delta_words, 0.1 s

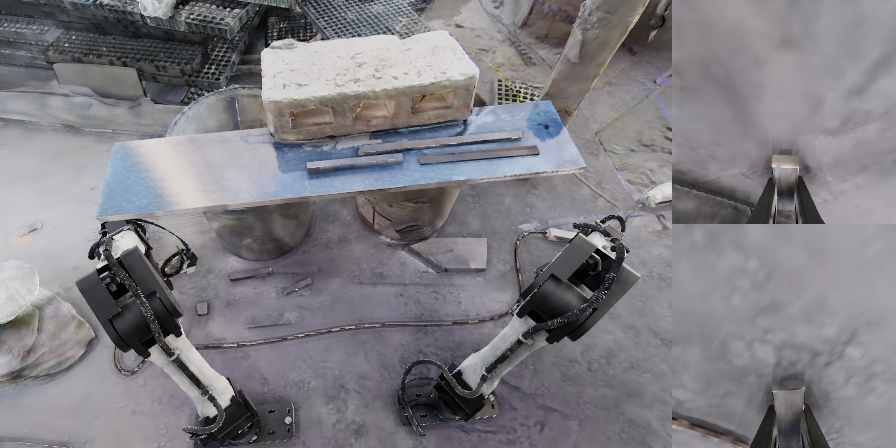R 479 906 352, -1 100 0, 46 0 -89, 16. L -460 905 364, -14 99 -7, 67 4 -74, 12. Camera 920, -2 85 53, 100 2 0

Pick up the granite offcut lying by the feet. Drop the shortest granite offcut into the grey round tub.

R right 4 up 30 near 10 tipaway 1 close 16 L right 17 up 24 near 15 tipaway 7 tipleft 1 close 12
